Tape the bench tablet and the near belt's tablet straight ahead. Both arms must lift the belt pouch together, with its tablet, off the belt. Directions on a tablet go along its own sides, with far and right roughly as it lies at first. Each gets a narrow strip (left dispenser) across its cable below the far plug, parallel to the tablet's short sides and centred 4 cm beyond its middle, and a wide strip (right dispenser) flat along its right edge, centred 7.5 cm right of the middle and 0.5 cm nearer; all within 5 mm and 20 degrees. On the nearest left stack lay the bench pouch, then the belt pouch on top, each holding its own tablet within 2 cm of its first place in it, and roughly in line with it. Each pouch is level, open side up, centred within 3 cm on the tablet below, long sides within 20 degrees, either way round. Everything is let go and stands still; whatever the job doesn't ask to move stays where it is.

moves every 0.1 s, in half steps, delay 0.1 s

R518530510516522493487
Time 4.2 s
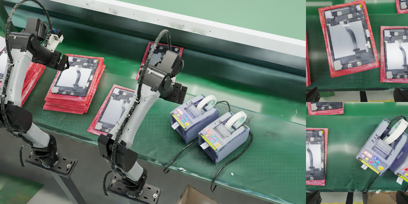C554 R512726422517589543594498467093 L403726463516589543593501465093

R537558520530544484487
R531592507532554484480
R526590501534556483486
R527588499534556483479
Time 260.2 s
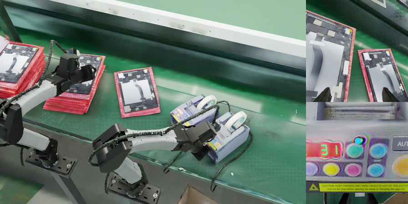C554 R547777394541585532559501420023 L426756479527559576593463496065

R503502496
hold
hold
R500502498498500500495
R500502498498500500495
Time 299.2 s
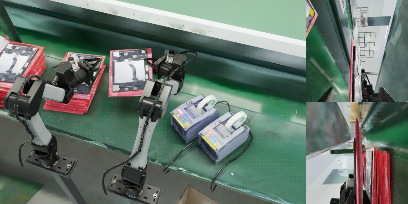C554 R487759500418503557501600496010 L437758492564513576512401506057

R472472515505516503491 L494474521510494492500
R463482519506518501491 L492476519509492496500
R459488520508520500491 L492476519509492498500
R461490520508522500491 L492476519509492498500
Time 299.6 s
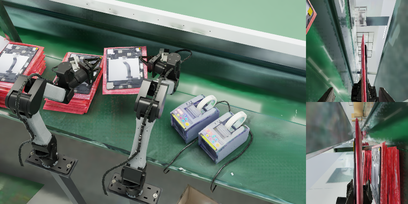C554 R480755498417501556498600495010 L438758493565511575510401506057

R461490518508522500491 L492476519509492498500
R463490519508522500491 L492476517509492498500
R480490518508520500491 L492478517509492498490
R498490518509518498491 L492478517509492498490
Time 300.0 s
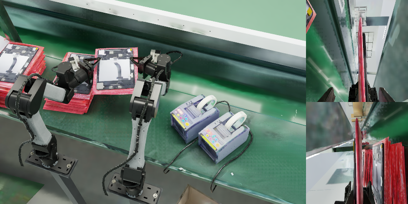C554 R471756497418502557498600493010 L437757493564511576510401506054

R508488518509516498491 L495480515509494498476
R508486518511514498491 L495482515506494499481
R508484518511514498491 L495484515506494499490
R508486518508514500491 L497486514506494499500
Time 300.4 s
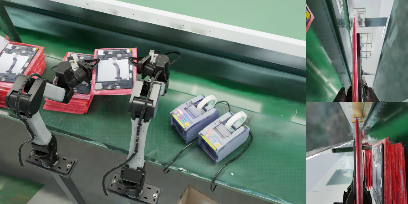C554 R470757497418502557498600493010 L437756493564510576509401505029

R508486518508514500491 L497486514506494499500
R508486518508514500491 L497486514506494499500
R508486518509514498491 L495486513506494499480
R508486518509516498491 L497486514506494499480
R509486516508514500491 L498490512504494501491
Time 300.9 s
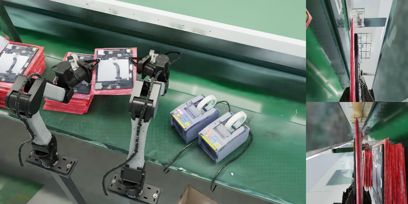C554 R470756498418502558498600495010 L437756494564509576508400505015

R507492516504514501491 L496488511508494502500
R507492516504514501491 L496490511507494504500
R507494516504512501491 L494490511507494504500
R509494516502514500491 L496492509505496503489
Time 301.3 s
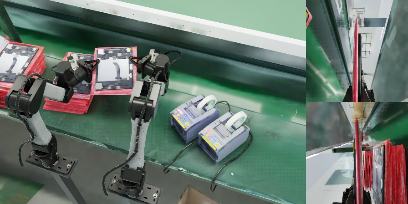C554 R470756498419501558499600496010 L437756494564509576507400505011

R508494518502514500491 L498494508505498503489
R502492521502516500491 L494494507505502505490
R497490526502520500491 L488494508503504505490
R481482533500524500491 L478488510503510507490
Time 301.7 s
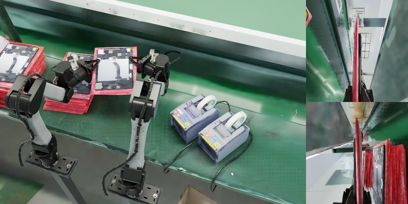C554 R470755498419501558498600496010 L437755494564508576506400506011

R469476539500526500491 L465484511501514506490
R455466542500530500491 L450472514503516507490
R446458544502530498491 L442464514505518507490
R438458544504532499491 L433462517507518506491
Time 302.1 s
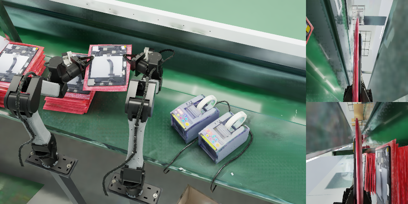C554 R462753500421502561498600494010 L428753497567509574505400508010

R435462546506532499491 L429464518511518506491
R435474548506532499491 L426474521511516506491
R436486550506530499491 L427484528511514508491
R441492549504528499491 L430492530511512508491
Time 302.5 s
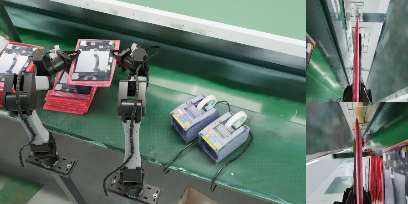C554 R448749503424502565498600494010 L414749502571508570504400507010

R444492545507526497491 L435490529511510508491
R450496543507524497491 L441492527512506509491
R457500538506520499491 L448494526512504509491
R468502534506516499491 L458496526512498509491
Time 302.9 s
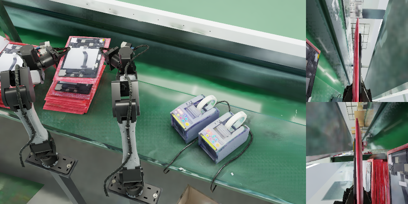C554 R436747505427503569499600494010 L403748506574507567503400507010

R475502532506512499491 L466496528512494509491
R488506528506510499491 L477498522512494511491
R495506525506510501491 L484496519512492511491
R497504524508510502491 L488496516512492511491
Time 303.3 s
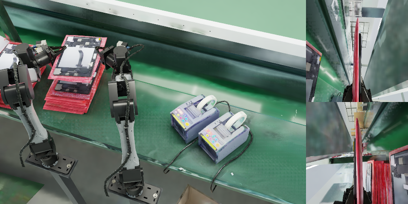C554 R433747506429504570499600494010 L399748507575506565503400507010

R499504524508510502491 L488496516512492511491
R497504524508510502491 L488496516512492511491
R499504524508510502491 L488496516512492511491
R499504524508510502491 L488496516512492511491
R499504524508510502491 L488496516512492511491
R497504524508510502491 L488496516512492511491
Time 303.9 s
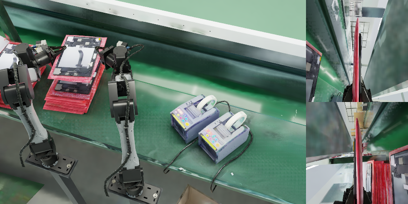C554 R432747506429504570499600494010 L399747507576507565503400507010

R499504524508508500491 L489496514512492511491
R500504520506508499491 L491496512512492509491
R500502518506510499491 L492494511512492509491
R500500518506510499491 L492494511512492509491
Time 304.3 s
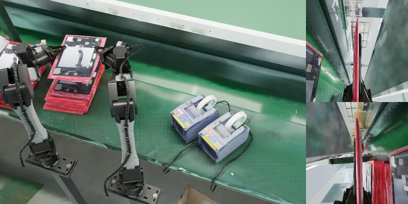C554 R432748507429503570499600494010 L398748508575507565503400507010

R502500519506510499491 L492494511512492509491
R502500519506510499491 L494494511512492509491
R502500519506510499491 L492494511512492509491
R502500519506510499491 L492494511511492508491
R502500519506510499491 L492494511511492508491
R503500517506510499491 L494494511511494508491
R505500515506510499491 L494494509511494508491
R509500514504510499491 L494494509511494506491
R510498512504510499491 L496496509509494506491
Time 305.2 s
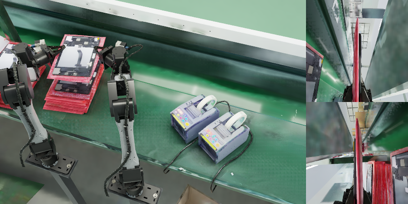C554 R431748507428502570498600495010 L397748508575507566504400506010

R510498512504510499491 L496496507509494506491
R510498512504510499491 L496494507509494506491
R510498512504510499491 L496494507509494506491
R510498512504510499491 L496494507509494506491
R510498512504510499491 L496494507509494506491
R510498510502508498491 L496494507509494506491
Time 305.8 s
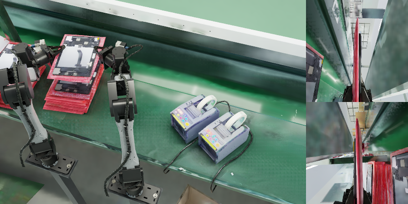C554 R431748508429501570498600496010 L397748508575507566505400505010

R510498510502508498491 L496496507507494506491
R511498508502506498491 L497496505507496506491
R511498506502506498491 L497496505507496506491
R511498506 L499496504505496503491
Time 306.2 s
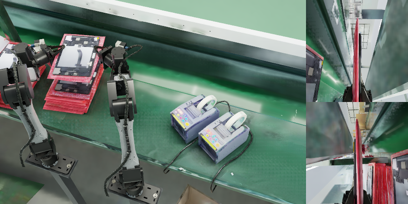C554 R431748508430501571498600496010 L397748509574507567505400504010

R511498504 L499496504505496503491
R511498504 L499496504505496503491
R511500504 L499498504505496503491
R511500504 L499498504505496503491
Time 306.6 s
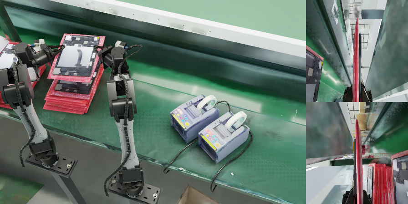C554 R431748509430501572498600497010 L397747509574507567505400504010

R511500504 L497498504504496503491
R511500504
R509500504
R509500504
R509500504
R510500502
R510500502
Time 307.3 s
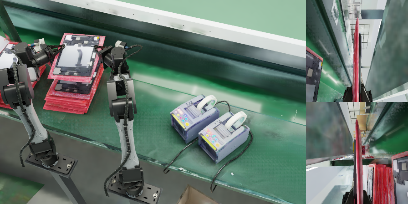C554 R431748509431500572498600497010 L397747509574506567506400503010

R510500502
R508500502 L498500502504498503514
R508500502 L498500502504498503511
R508502502 L498500502500498500508
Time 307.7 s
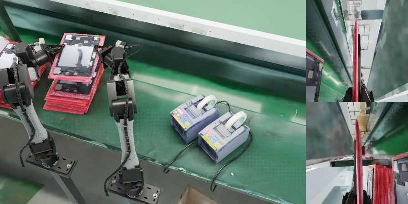C554 R431747510432500574498600498010 L396747510571506570510400499016

R500504492498492500491 L509506486486510489500
R494506489496490499491 L517508479481516484500
R493506486496488499491 L519510475479518481500
R493506486496486499491 L515508477477520481519
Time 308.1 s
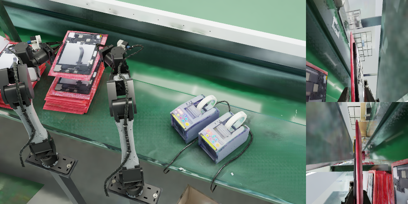C554 R433747511436500577499600499010 L394746513566506575516402493021

R493506486496486499491 L511508476478520479519
R491504484496486501491 L497510477476520479522
R491500484498486502491 L482510480476522479512
R491498484498486502491 L461506482476520479506
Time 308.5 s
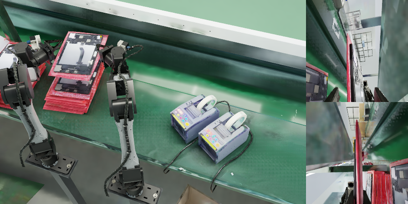C554 R433748511436501577500600498010 L392746513565505576518402492048

R491498484498484502491 L455504482474522478500
R489498483498484502491 L466496479472526476500
R489498483500484502491 L474488476470528475500
R487500483500484500491 L491484474471528473500
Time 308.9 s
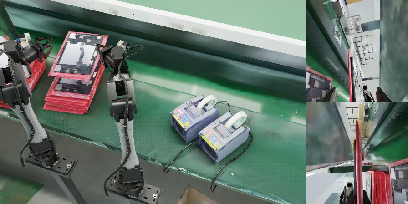C554 R433748511436502577500600497010 L381743515563505578520402490050

R487504485498486498491 L500484471469528473500
R485512485497486493491 L512498470467528473500
R481522486496486491491 L519504469469526473500
R476528487495486487491 L523508468471526472500
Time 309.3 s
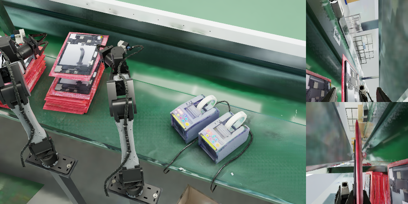C554 R433749511437503578502600497010 L377739515564505577520402490050

R474532486493486486491 L523508468471524472500
R474538488493486484491 L523508470473524472500
R474544488491486484491 L521508470473524472500
R476548489491486484491 L521508470473524472500
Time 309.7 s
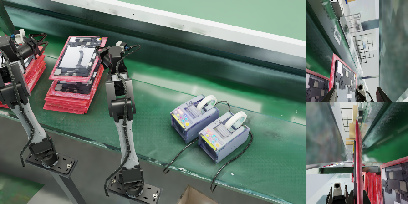C554 R431753512438509578510599496010 L377739515564506576520402491050

R476548489491488484491 L523508470473524472500
R476544489491486486491 L521508470471524472500
R478538487492486488491 L521508470471524472500
R480530488493486492491 L521508470471524472500
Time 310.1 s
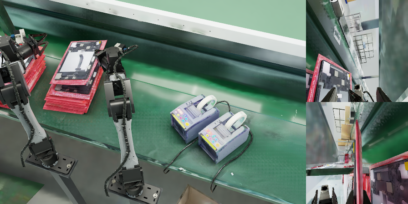C554 R430758512441518579519598493010 L378739515564506576520402491050

R481524486493486494491 L521508470471524472500
R482516486494484499491 L521508470471524472500
R482510486496484501491 L520506474475522474500
R483506484497484504491 L521504478478520477500
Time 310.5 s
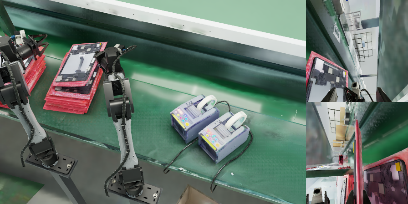C554 R429761513443522579524597490010 L378740514566506575516402494050

R483506484497482504491 L518500481483516482500
R481504484497482505491 L518500483485514485500
R481504484497482505491 L515498485487514485500
R481504484497482505491 L515496485489514485500
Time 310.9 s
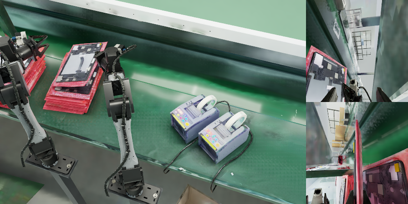C554 R430762513443523579525596490010 L378741513568507573513401497050

R481504484497482505491 L515496485488514487500
R481504484497482505491 L515496485490514488500
R481504484496482507491 L515496485490514488500
R481504484496482507491 L515496485490514488500
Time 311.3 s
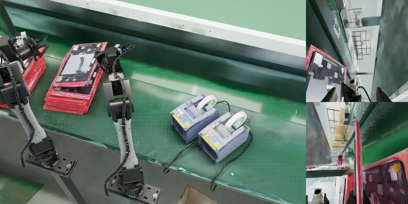C554 R430762513443523579526596490010 L378741513568507573513401498050

R481502484497482505491 L515496485490512488500
R481500484497482505491 L515496487490512488500
R481498484499482506491 L515496487490512488500
R481498484498482508491 L515496487490512488500
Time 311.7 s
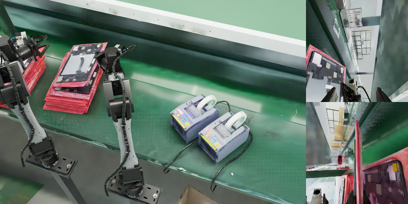C554 R430762513443523579526596490010 L378741513568507573512401498050

R480498477498482508491 L515496487490512488500
R479498473499482506491 L513496486490512488500
R479498471499482506491 L513496486492512490500
R478500467499482506491 L510498490493508492500
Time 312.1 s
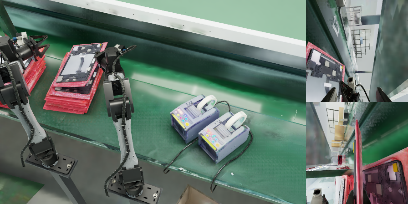C554 R430762513443523579526596490010 L379741513570507571510401499050

R478508467498482508491 L508498491495506493500
R480512469498482508491 L506498493495506493500
R481508474500484508491 L506498493495506495500
R481512474500484508491 L506498493497506495500
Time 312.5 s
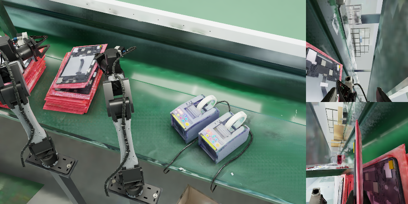C554 R429764512443524579526596489010 L379740512571507570509400500050

R481512474500482508491 L505498495497504495500
R481512474498482508491 L505498495499504496500
R483524474494482499514 L505498495499504496500
R483534472490482490510 L505498495499504496500
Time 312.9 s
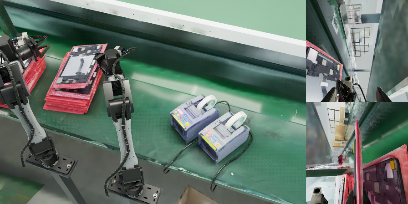C554 R429764512443522579525596491010 L380740512571507570509400501050

R483536472489482485519 L505500495497504495500
R485534472488482481510 L505500495497504495500
R486526477490482480513 L505502495496504497500
R486518479492484480508 L505502495496504497500
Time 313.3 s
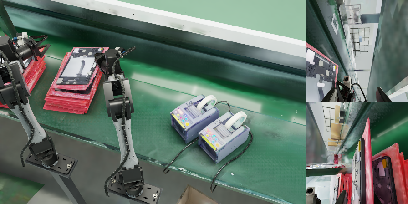C554 R430767511444528578531595488031 L380740512571506570509400500050

R490514478494484480506 L505502495496504497500
R497516477493484484500 L505500495498504498500
R503516476495484485500 L505500495
R509512475495484487500 L505498495
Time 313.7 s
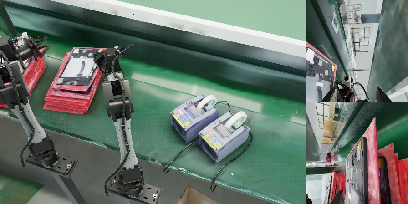C554 R429768511445534576539591488038 L380740512571507570508400501050

R511510476496486489500 L505500495
R514506474495486493500 L505500495
R519504475497486493500 L505500495
R526506475495488493500 L505498495
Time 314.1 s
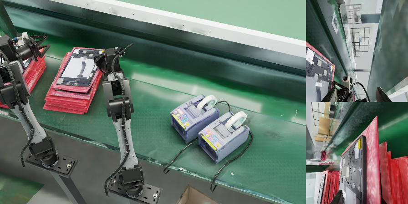C554 R430771510445537575544589488039 L380740512571507570508400501050

R530506474495488493500 L505498495
R530506472495486495500 L503500496
R533504468495486495500 L503500496
R534504464493486494500 L503500496
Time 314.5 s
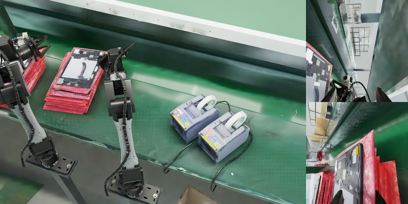C554 R435772511448540575548587487039 L380740512572507570508400501050

R537506459492484490500 L503500496
R538512453488484489500 L503500496
R540526447483484484500 L503500496
R542538445477484483500
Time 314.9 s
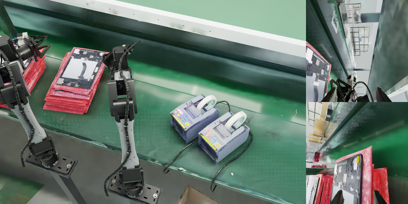C554 R442769511450540577553584490039 L380740512572506569508400501050

R538534445474484478500
R536524446474484478500
R527490459483486482500
R519458469492488488500
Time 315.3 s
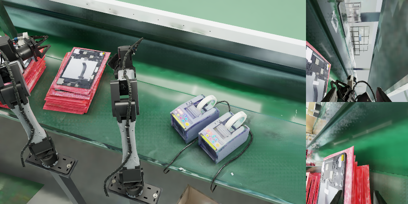C554 R448772508454550573562577485039 L380740512572506569508400501050

R510462471495490495500
R504482470492490498500
R501506467487490501500
R501520467485490501500
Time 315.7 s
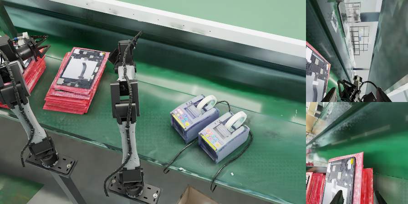C554 R450764509456550575565575488039 L380740512572506569508400501050

R500518469487490503500
R500516471487490503500
R500514471487490503500
R500514471487490503500
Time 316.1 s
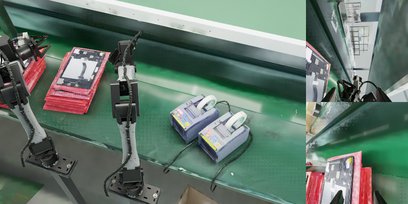C554 R450765509456551574566574488039 L380740512572506569508400501050

R500514471489490504500
R500516471489490504500
R500516471489490504500
R500516471489490504500
R500516471489490504500
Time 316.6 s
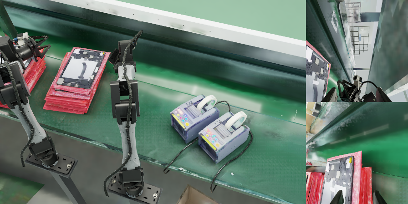C554 R450765509456551574566574487039 L380740512572506569507400501050

R499514473489492504500
R495512476491492504500
R490510481493492505500
R489508485495494503500
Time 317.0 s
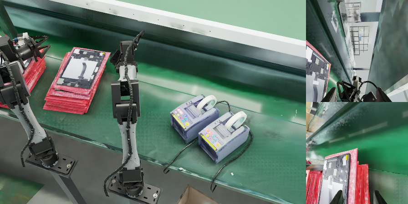C554 R451766507456553572566574486039 L380740512572506569507400501050

R491508486495494503500
R493506486495496503500
R492506488495496503500
R492506488497496504500
R492506488497496504500
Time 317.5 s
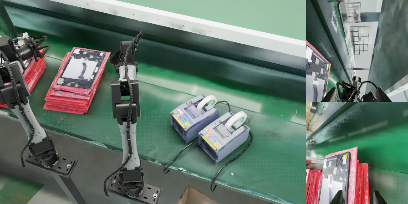C554 R451766507455554571566574486039 L380740512572506569507400501050

R492504488
R492502490
R494500491
R492502490
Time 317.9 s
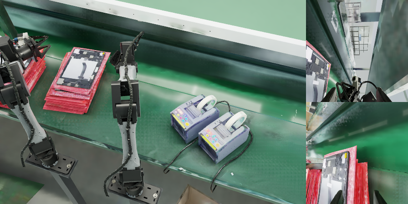C554 R451766506455554571566574486039 L380740512572506569507400501050

R492502490
R494502491
R491500492
R491500492
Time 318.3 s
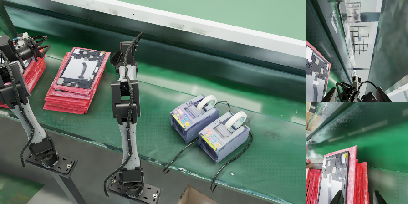C554 R451766506455554571566574486039 L380740512572506569507400501050

R493500492
R493500492
R491500492
R491500492
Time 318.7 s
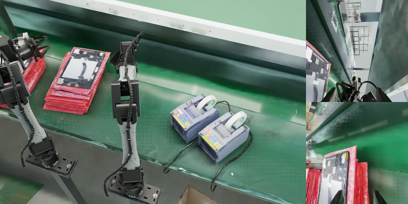C554 R451766506455554571566574486039 L380740512572506569507400501050

R493500492
R491500492
R493500492
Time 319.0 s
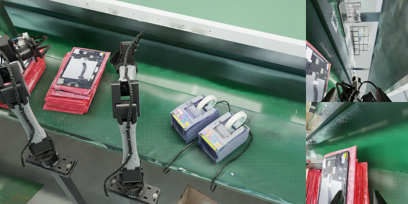C554 R451766506455554571566574486039 L380740512572506569507400501050

R491500492
R491500492
R493500492
R491500492
R491502492
R493500492
done
